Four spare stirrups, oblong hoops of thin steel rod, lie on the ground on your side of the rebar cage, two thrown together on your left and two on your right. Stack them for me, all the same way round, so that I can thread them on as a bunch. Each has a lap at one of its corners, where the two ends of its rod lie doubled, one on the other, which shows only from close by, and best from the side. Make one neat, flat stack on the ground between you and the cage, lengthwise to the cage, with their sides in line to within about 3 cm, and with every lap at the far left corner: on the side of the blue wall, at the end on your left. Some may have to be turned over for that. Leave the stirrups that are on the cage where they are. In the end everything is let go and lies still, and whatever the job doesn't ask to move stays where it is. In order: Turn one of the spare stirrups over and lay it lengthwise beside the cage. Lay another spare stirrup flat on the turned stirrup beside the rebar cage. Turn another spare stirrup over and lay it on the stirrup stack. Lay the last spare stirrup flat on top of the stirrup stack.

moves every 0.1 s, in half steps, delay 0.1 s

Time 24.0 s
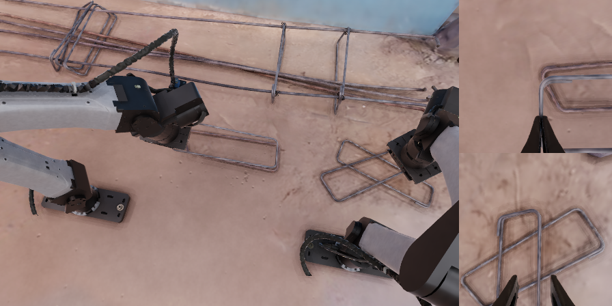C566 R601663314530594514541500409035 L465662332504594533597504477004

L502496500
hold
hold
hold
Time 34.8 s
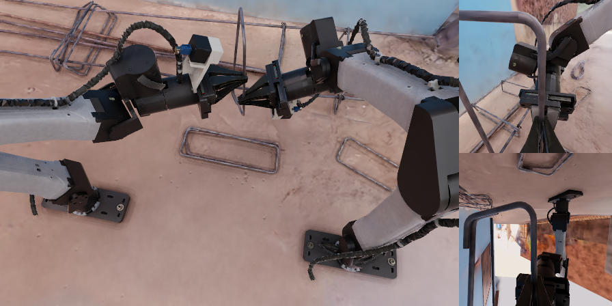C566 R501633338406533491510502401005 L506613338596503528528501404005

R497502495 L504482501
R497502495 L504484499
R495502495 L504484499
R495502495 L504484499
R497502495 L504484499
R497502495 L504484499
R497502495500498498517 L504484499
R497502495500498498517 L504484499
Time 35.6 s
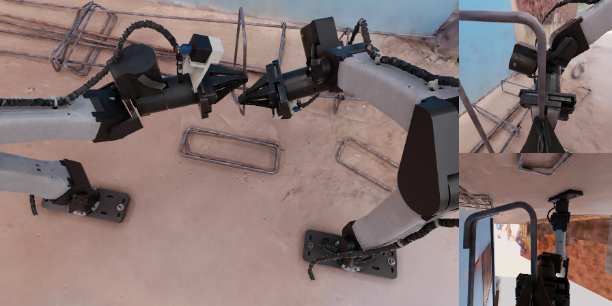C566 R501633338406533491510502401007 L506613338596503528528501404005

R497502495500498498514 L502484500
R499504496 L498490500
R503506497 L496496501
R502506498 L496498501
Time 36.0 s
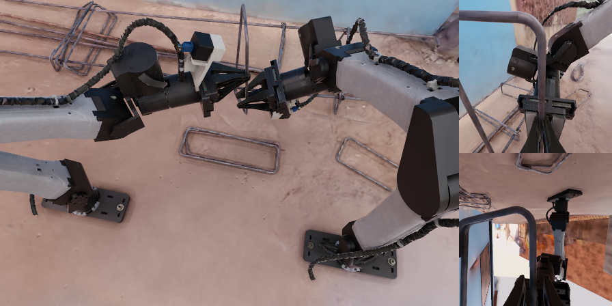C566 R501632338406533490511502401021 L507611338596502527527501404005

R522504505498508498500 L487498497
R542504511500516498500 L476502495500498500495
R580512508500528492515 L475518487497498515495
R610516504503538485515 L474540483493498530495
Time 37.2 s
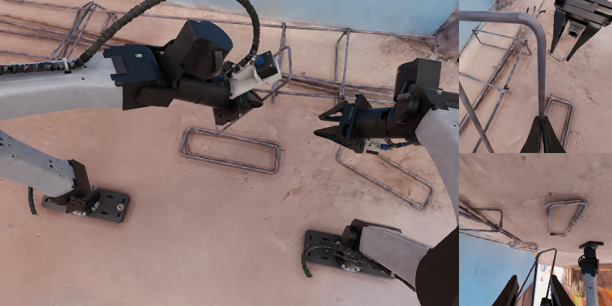C566 R551645327443574536460514409035 L514632332567572516514509401005

R660580410462530433500 L446658451488536628495
R657578408455526437500 L441658450488540626495
R657576406450520442500 L432640454489536611495
R655576407445518447500 L425614458489532597495
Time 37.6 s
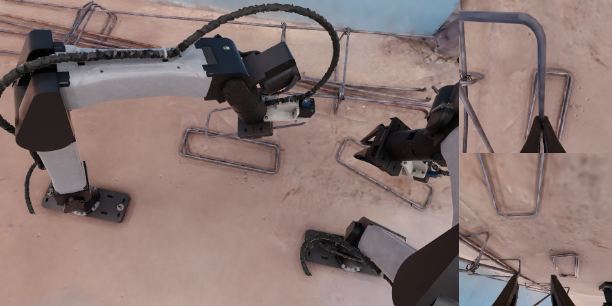C566 R576655316475592529447512416035 L518654327525597505492507401005

R638566415448510454500 L419566467491522570495
R625552426452504460500 L425528478492514547495
R597532447466500467500 L431508485495508534495
R578518464475498473500 L442506487496504528495
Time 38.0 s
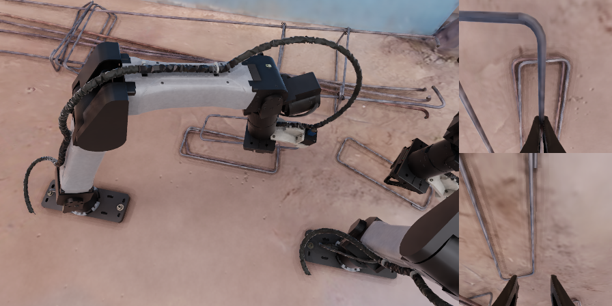C566 R593665306492599507442501418035 L515661325507600503483504401005

R550506478485498481500 L446506488496504526495
R531500485491498488500 L450506487495502524495
R520500487494500491500 L454506488495502522495
R516500488496500493500 L460506489496502517495
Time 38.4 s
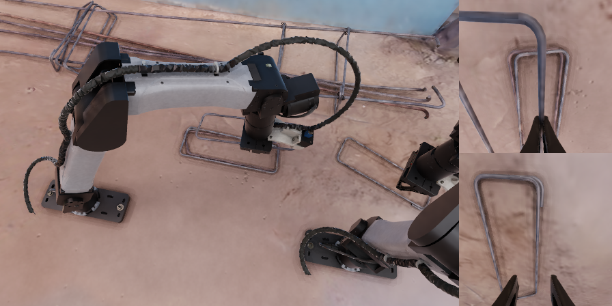C566 R598665304497600502444500417035 L512661325502600502482503402005

R514500491496500493500 L469504491495502515495
R514500491497500495500 L478504493496500511495
R510500491 L485504495497500507495
R507500494 L493504497
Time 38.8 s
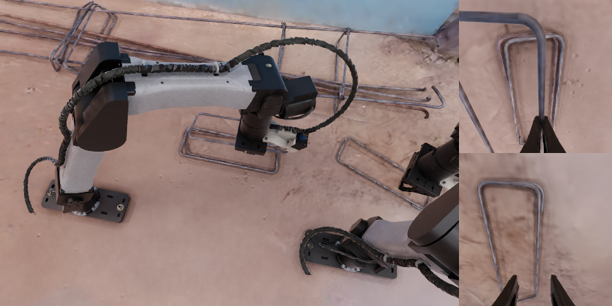C566 R599665303499600501443500417035 L508661324497600501482500402005

L498504498
hold
L500504498
hold
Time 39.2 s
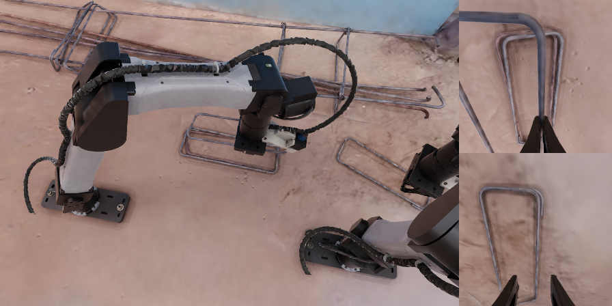C566 R600665303500600501444500417035 L508661323496600501481500402005

hold
hold
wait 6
R500520498500502500500 L492518492
R501542496 L482534484502498498495
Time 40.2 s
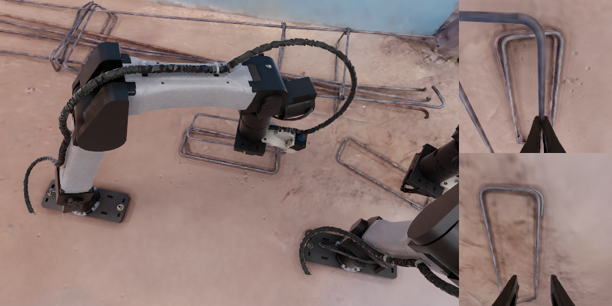C566 R600665303500600501444501417035 L508662323496600501481500402005

R499554494 L475542481503498495495
R498558490 L484526485504498489495
R499546496 L510498498506498480495
R500538498 L522484505506496480495
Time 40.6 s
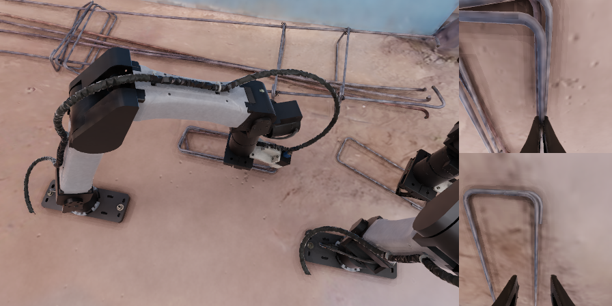C566 R600673302500600500443500418035 L501673319492600500481498402005

R498532498 L522486507505496485495
R494532493 L518490506504498489495
R492524492 L511494504502498491495
R492518492 L507500503502498491495
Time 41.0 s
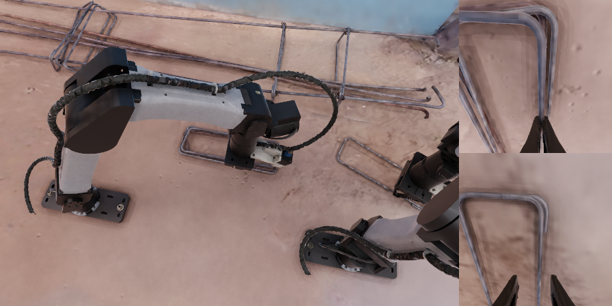C566 R600676302501600501443502418035 L503674320496600501481500402005

R492512494 L502498502503498493495
R492512492 L500496502
R490512490 L503496503
R490512490 L500496502
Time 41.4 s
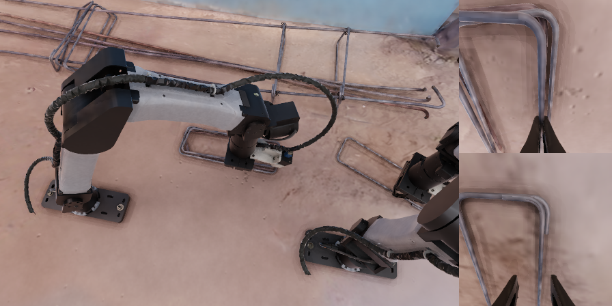C566 R601677303501600502443502418035 L503674320497600502481501402005

R492510492 L500496502
R495506495 L498496502
L498496502
L500496502
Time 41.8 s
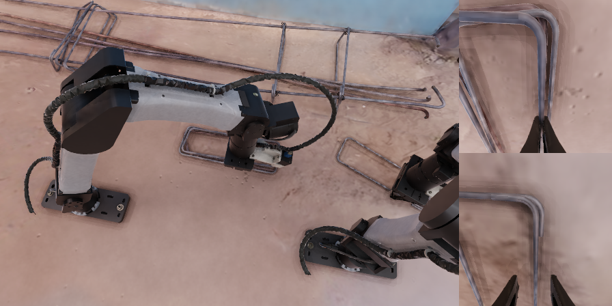C566 R600678302500600501443501418035 L503674320497600502481502402005

L500496502
L500496502
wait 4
L502496500
hold
L502496500
L502498502
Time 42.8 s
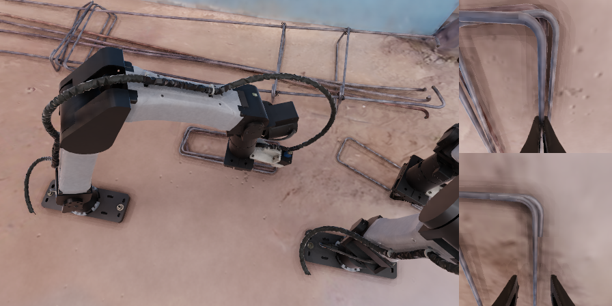C566 R600678302500600501443500418035 L503674320498600502482502402005

L502496502
L502496500
L502496500
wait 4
L502502500
L502506500
L502508500
L500512500
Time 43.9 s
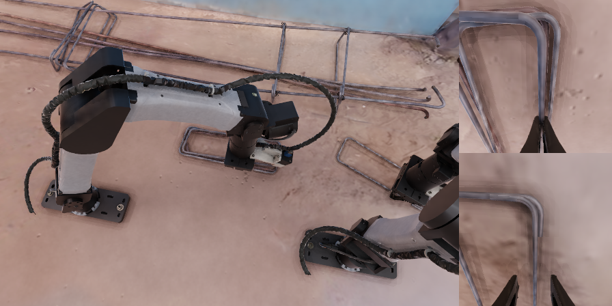C566 R600678302500600501443500418035 L504674320499600502482502402005

L500514500
L498518500
L498520498
L496522499
L500500500500500500495
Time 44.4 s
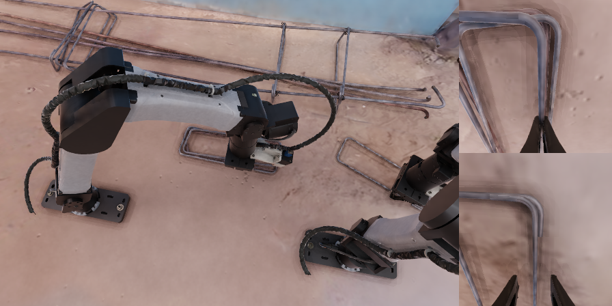C566 R600678302500600501443500418035 L504674320499600503482503402005

hold
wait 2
R500504500500502500489
R500508500500502500489
R500508500500502500487
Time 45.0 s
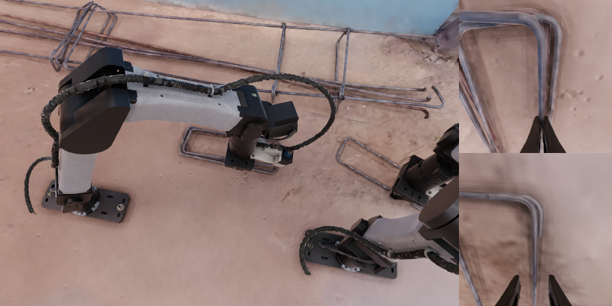C566 R599678301500600501443500418025 L504674320499600503482503402005

R500506502500502500493
hold
hold
hold
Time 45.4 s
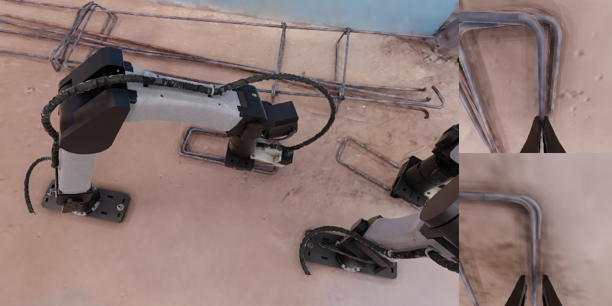C566 R599679301500600500443500418019 L504674320499600503482503402005

hold
R502500500500502500481 L500500500500500500514
R502500500500502500481 L502500500500500500508
R502498500500502500495 L500500500500500500506
R500500502
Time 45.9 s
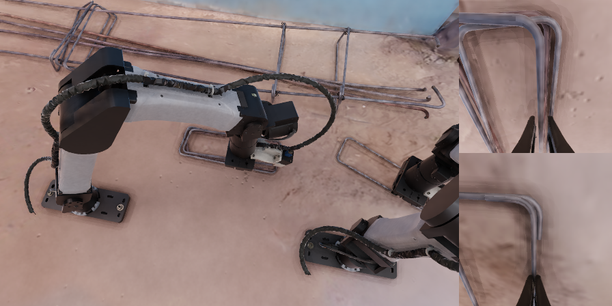C566 R599679301500600500443500418004 L504674320500600503482503402013

R500500502
hold
R500498500
R500490500 L500494500
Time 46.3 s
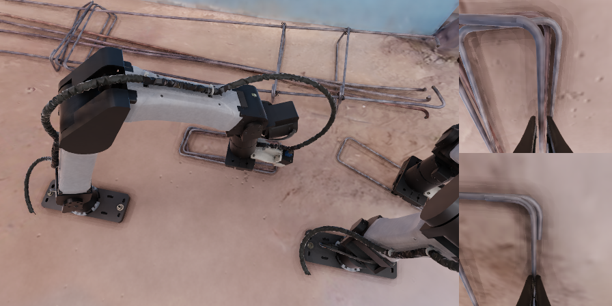C566 R599679302500600500442500418004 L504674320500600503482503402013

R500480500 L500488500
R500458500 L500474500
R500438502 L500460500
R489412513503486497496 L476440503500496500500
R473398516503474497496 L450428507500494500500
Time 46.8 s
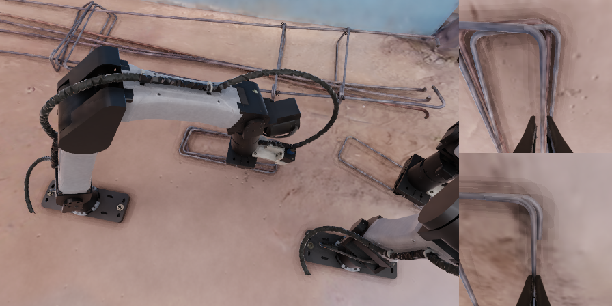C566 R600673302499600500442500418004 L505669320502600503482504402013

R434414523502446500496 L400438519498486502514
R400436529498424502496 L357458531499476504514
R378458532495406503496 L325482534496468509508
R377464536497398503496 L323490534497464507500
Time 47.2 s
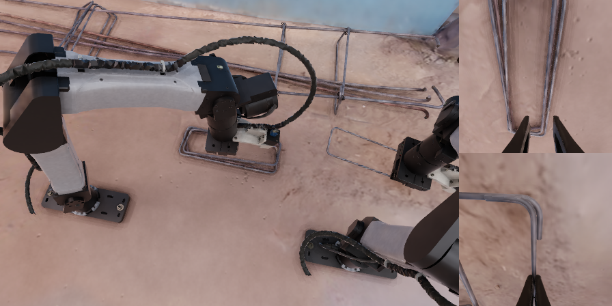C566 R586663307500600500472500404004 L488658325505600505493505400027

R383464543500398502496 L331490533497458503500
R386462549504398501496 L333490532498454502500
R390464548503400503496 L335490532497444503500
R391468545501400504496 L334494528495438503500
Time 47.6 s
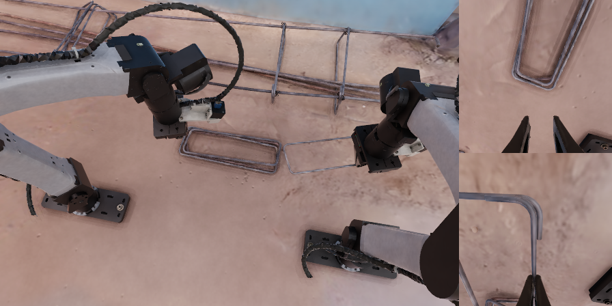C566 R567659315499600499527499404004 L461653333507599508521507402027

R402474537499402504496 L333494524495428503500
R407478532501400504496 L332496520493422504500
R419480525499398506496 L334496518491414504500
R426484519499394506496 L340496516488410503500
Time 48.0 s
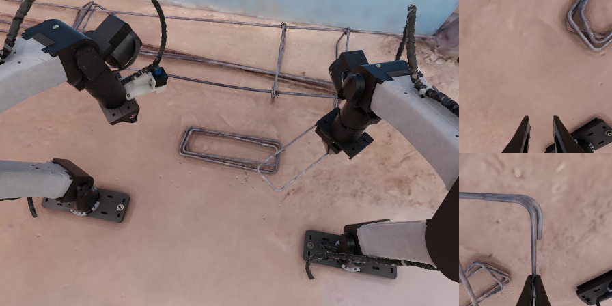C566 R552657321500600497570498428004 L433649340504599513563508422027

R432484518498392509496 L361500511488420503500
R432486516498388509496 L382500506490430500500
R432484516498388511496 L421498506494454499500
R429486514498386511496 L448496508496468499500
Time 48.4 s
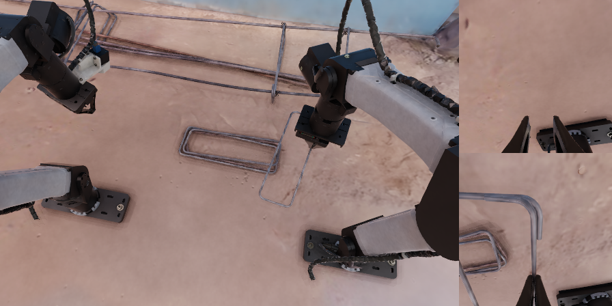C566 R543657324501600495596498472004 L412648343498599511590507457027

R424486516496386511496 L477500505496486499500
R416490517496386511496 L492504500493494497500
R402494520497386513496 L498506498493498497500
R394496520495384513496 L500506498493498497500
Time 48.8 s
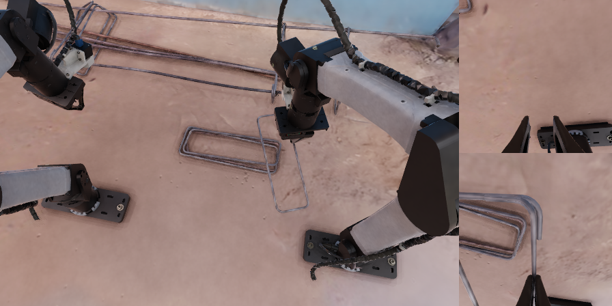C566 R531657328502600493597500526004 L409647343498599512592507462027

R382500521495386513496 L500506500494498499500
R376502522495386513496 L500506500494498499500
R373504521493390514496 L500506500
R375504520491392512496
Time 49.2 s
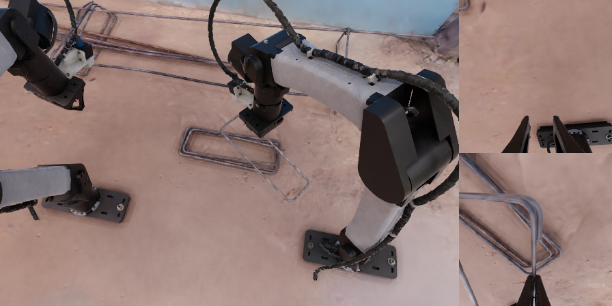C566 R512659334502600492569504572004 L409647343498600510592506462027

R389502515491404512496
R405500507490414510496
R435496494490434509496
R455492490491450506496
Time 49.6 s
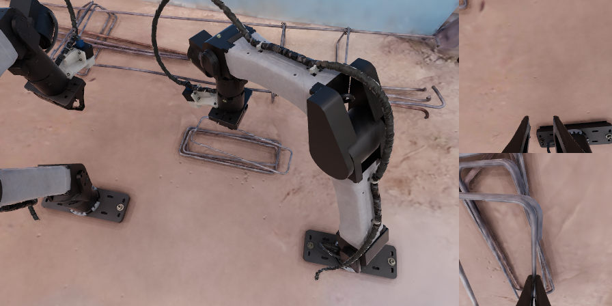C566 R496661339502600492534507594004 L409648343498600509592506462027

R476490483491468504496
R486490483493480504496
R490492482493486504496
R490492482493490504496
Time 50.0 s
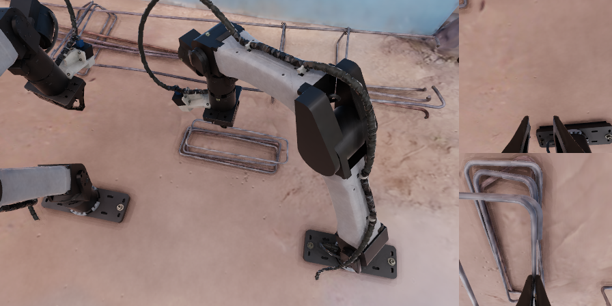C566 R494661339503600491524508597004 L409648343498600509593506463027

R488492482493492504496
R488492484493492504496
R489494486495494505496
R491496490497496503496
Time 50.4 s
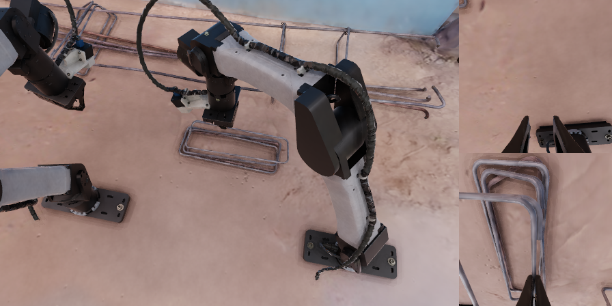C566 R493661338502599489521510597004 L409648343498600509593506463027

R497498495
hold
hold
hold
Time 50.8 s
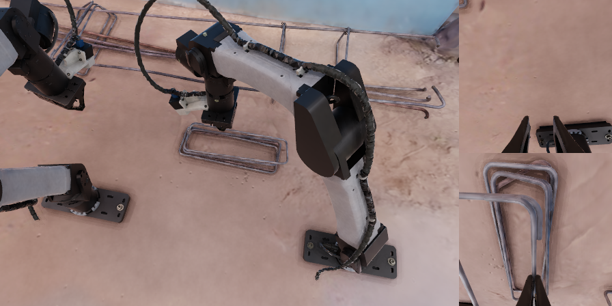C566 R493660337502599488520512597004 L409648343498600509593506463027

hold
R491518514
R482536527504500501496
R480550529
R482554531
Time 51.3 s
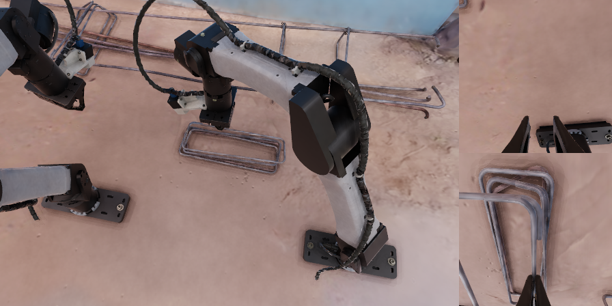C566 R491664339502599487520512597004 L409648343498600509593506463027

R487540524
R488526521507500503496
R493516516507502503496
R498516511
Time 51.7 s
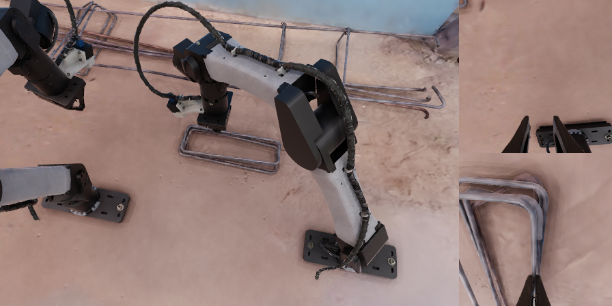C566 R489669341502599488520511597004 L409648343498600509593506463027

R503522505
R509528502
R510524500
R507516503
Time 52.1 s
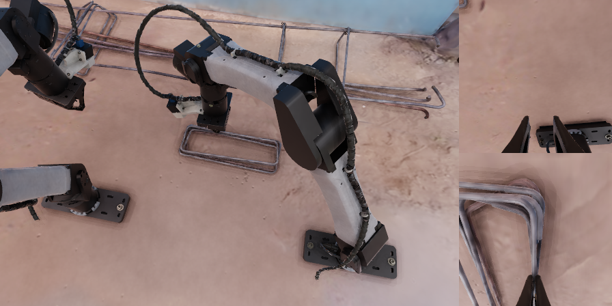C566 R489672341501599488520511597004 L409648343498600509593506463027

R505510505
R505510503
R507510503
R507510503
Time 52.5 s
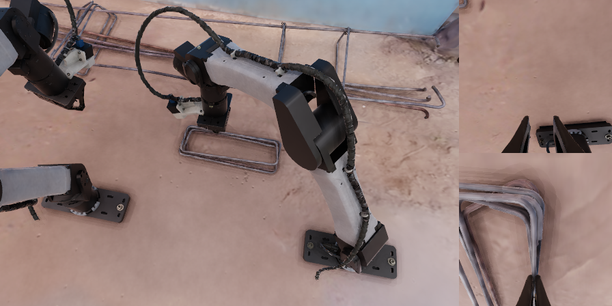C566 R489672341501599489520511597004 L409648343498600509593506463027

R507508503
R507504503
R506502501
R506502501
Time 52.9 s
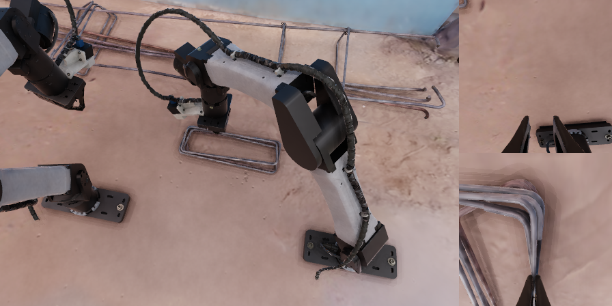C566 R489673341501599490520510598004 L409648343498600509593506463027

R504500499
R502500500
R502500500500500498514
R502500500500500498509
R502500500500500498506
hold
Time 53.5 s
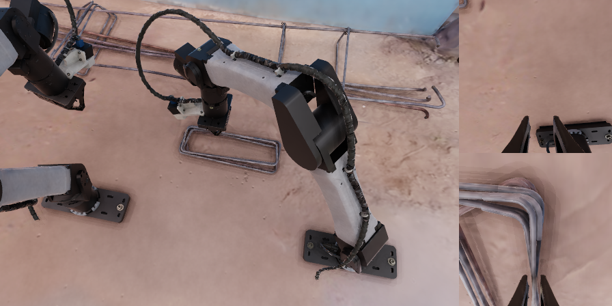C566 R489673341501599490520510598013 L409648343498600509593506463027

hold
hold
hold
R498494500
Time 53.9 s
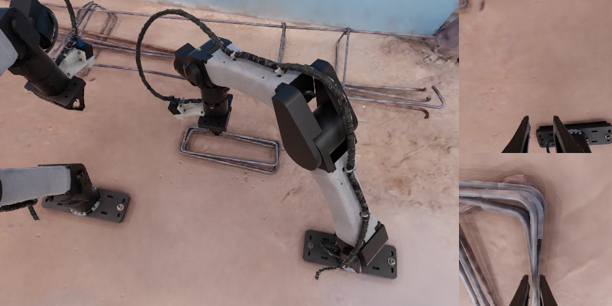C566 R490673341502599489520510597013 L409648343498600509593506463027

R498488502
R498476502
R499462504
R504426509510502508500
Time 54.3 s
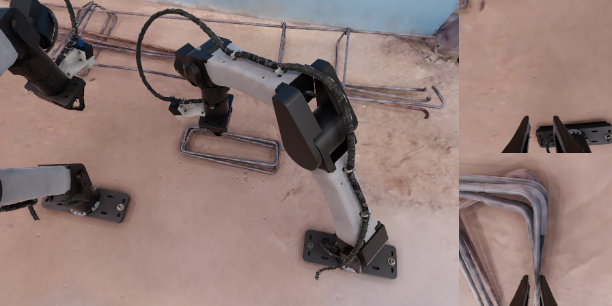C566 R490672341503599488520511597013 L409648343498600509593506463027

R511394514515504513500
R527356520532506523515
R539328528546510532515
R548336530553512533508
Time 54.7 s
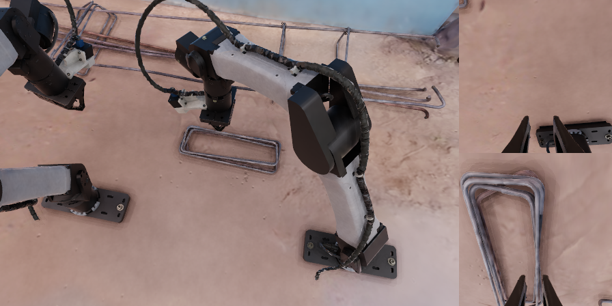C566 R494657341497600496522504598027 L409648343498600509593506463027

R538356539553512533500
R520404534541508526500
R509440531531506518500
R501466524521504512500
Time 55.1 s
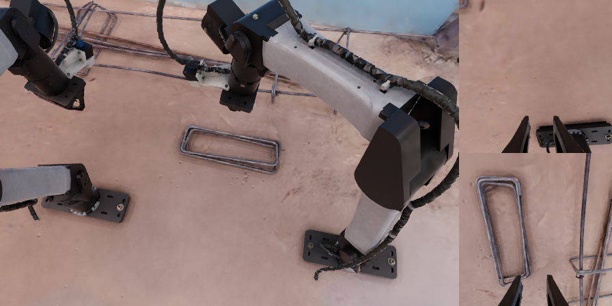C566 R500640343486598516527488595027 L409648343498600509593506463027

R496474519516502509500
R494472518514502509500
R493470516513502511500
R493470516513500511500
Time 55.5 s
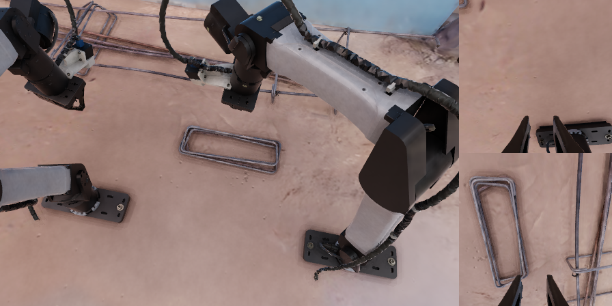C566 R501641344486597518528487595027 L409648343498600509593506463027

R495470513512500509500
R494474512510500508500
R495482507508500506500
R497492505
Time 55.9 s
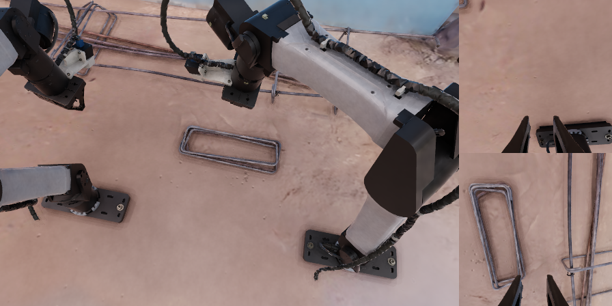C566 R500637346482596523529483594027 L409648343498600509593506463027

hold
hold
hold
R502504498
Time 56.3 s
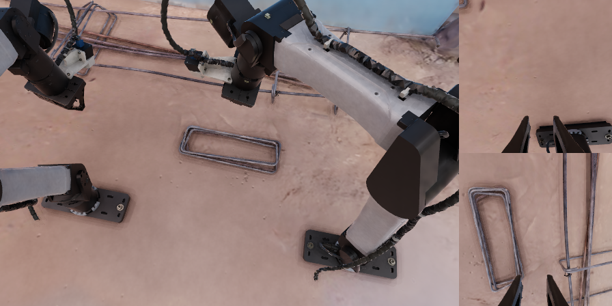C566 R500637346482595524529482594027 L409648343498600509593506463027

hold
hold
hold
hold
hold
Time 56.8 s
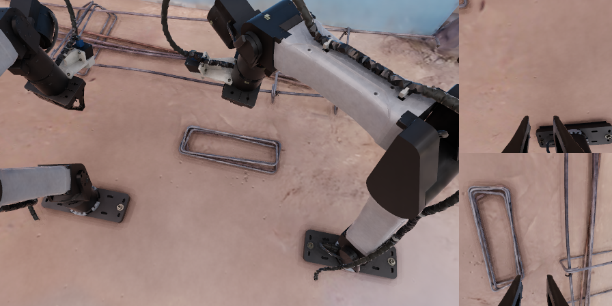C566 R500637346482596523529483594027 L409648343498600509593506463027

hold
hold
hold
hold
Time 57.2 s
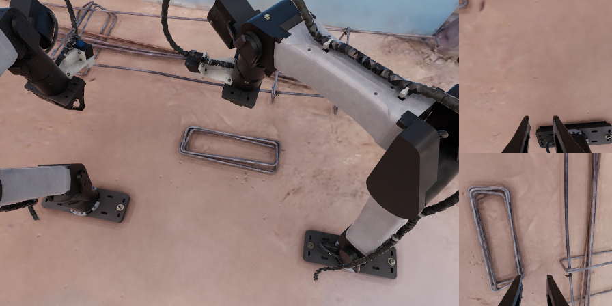C566 R500637346482596523529483594027 L409648343498600509593506463027

hold
hold
hold
hold
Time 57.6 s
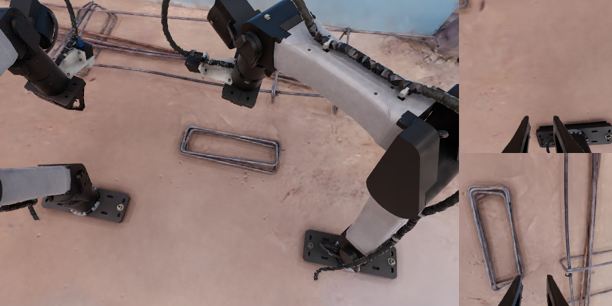C566 R500637346482596523529483594027 L409648343498600509593506463027

hold
hold
hold
hold
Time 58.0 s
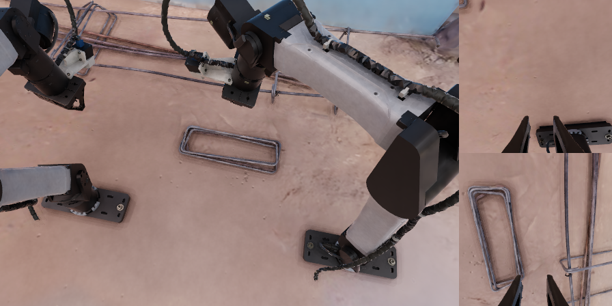C566 R500637346482596523529483594027 L409648343498600509593506463027

done
